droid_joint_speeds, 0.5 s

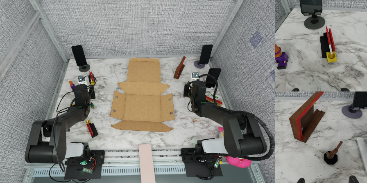R joints 6 77 28 22 14 1, 380 -305 118, 88 -16 -44, -12 -99 10, 45. L joints -3 76 26 24 -14 -3, 374 329 118, 88 21 -43, 20 -98 -7, 45. Camera -144 30 856, 55 -1 -84, -2 -100 0

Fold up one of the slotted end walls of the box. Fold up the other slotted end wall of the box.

[0.24, 0.13, 0.61, -1.23, -0.05, 0.36, 0.55, -0.35, 0.24, 0.72, -1.28, 0.00, -0.31, 0.55]
